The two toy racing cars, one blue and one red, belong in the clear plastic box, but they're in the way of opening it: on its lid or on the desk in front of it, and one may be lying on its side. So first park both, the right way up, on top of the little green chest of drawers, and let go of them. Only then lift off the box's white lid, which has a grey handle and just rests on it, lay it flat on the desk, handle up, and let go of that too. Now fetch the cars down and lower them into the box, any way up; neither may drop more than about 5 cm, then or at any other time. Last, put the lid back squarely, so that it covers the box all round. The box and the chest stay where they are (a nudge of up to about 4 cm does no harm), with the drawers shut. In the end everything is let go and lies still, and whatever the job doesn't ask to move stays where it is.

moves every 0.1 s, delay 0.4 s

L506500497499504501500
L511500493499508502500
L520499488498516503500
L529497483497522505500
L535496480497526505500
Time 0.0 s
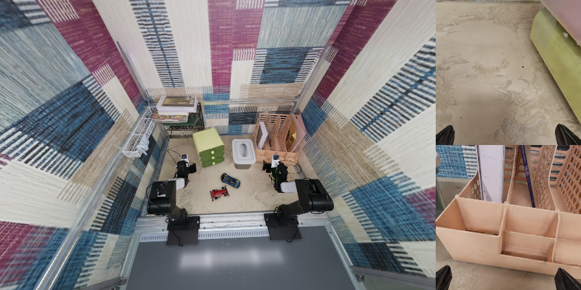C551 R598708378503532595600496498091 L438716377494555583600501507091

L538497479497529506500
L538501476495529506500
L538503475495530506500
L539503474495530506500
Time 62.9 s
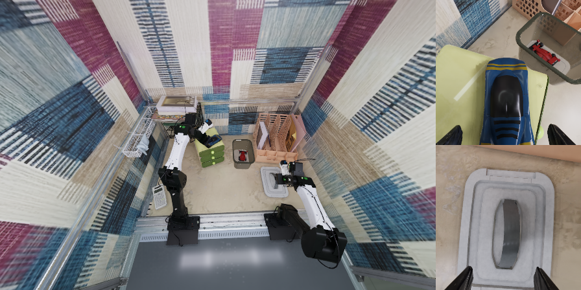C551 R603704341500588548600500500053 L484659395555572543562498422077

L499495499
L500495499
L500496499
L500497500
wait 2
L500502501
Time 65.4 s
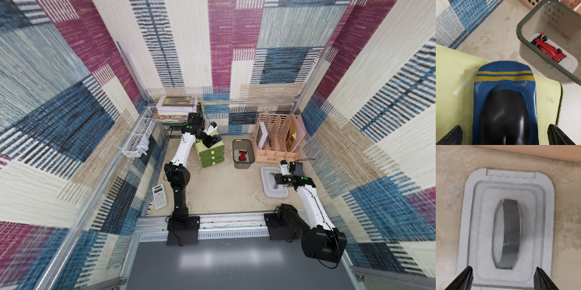C551 R603704341500588548600500500053 L490670400551577539562498421077

L500499497500499501492
L498500498499498501492
L499501499499499501492
L499502499499499501492
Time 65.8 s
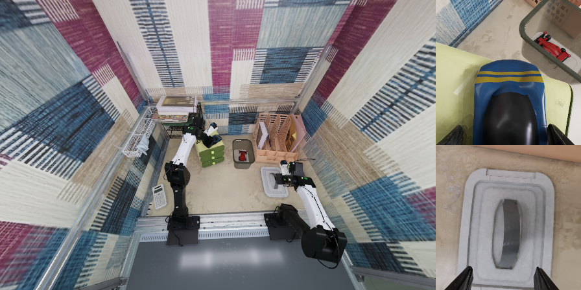C551 R603704341500588548600500500053 L490672401551576540562499422074

L500502499500500500492
L500502499500500500495
L500502499499500500495
L500493499499500500506
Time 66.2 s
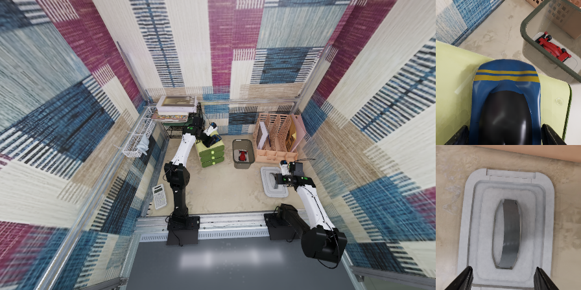C551 R603704341500588548600500500053 L489671400551576540563499423065

L499484498
L493474494502501497500
L488470491504501494500
L487477487503502493500
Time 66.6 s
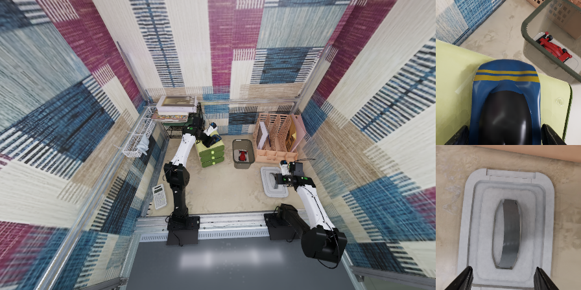C551 R603704341500588548600500500053 L489671400550576541564499423065

L486473485505502492500
L494473489506503493500
L502476494506504494500
L507482499506505494500
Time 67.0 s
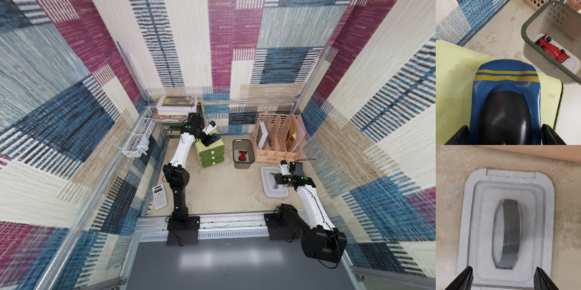C551 R603704341500588548600500500053 L487667399549576542565499424065

L507487501505505495500
L507487501505505495500
L506487502505504495500
L505488502505503496500
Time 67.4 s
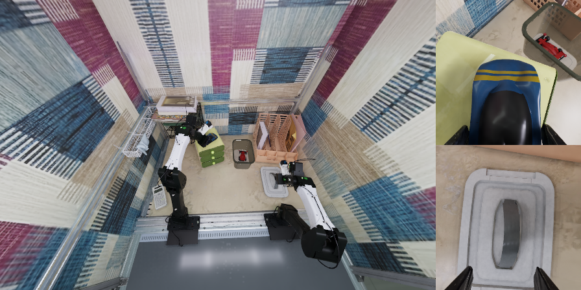C551 R603704341500588548600500500053 L482663395550575543567498425065

L503490502504502497500
L501492501503501499500
L499495500
L499497500
